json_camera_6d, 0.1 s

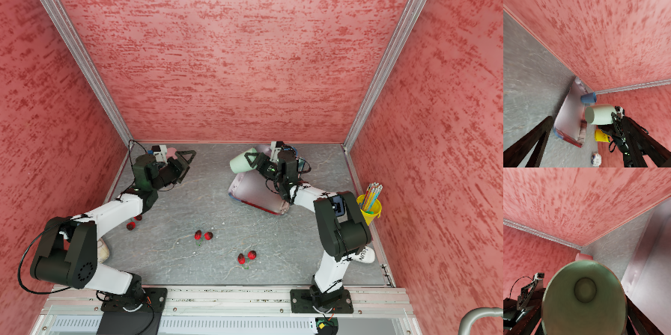R 3 -31 916, -69 -40 61, 47 39 79, 80. L -233 -24 876, 55 -46 70, 46 -53 -71, 94. Camera 895, 1 -63 -77
{"right": {"position": [0.003, -0.031, 0.916], "rotation": [0.555, -0.828, 0.082, 0.470, 0.393, 0.790], "gripper": 0.080}, "left": {"position": [-0.233, -0.024, 0.876], "rotation": [-0.698, -0.712, 0.075, 0.463, -0.529, -0.711], "gripper": 0.094}}

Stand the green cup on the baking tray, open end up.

{"right": {"position": [0.008, -0.022, 0.957], "rotation": [0.279, -0.957, -0.074, 0.713, 0.155, 0.683], "gripper": 0.068}, "left": {"position": [-0.273, -0.016, 0.926], "rotation": [-0.488, -0.872, -0.035, 0.760, -0.405, -0.508], "gripper": 0.094}}
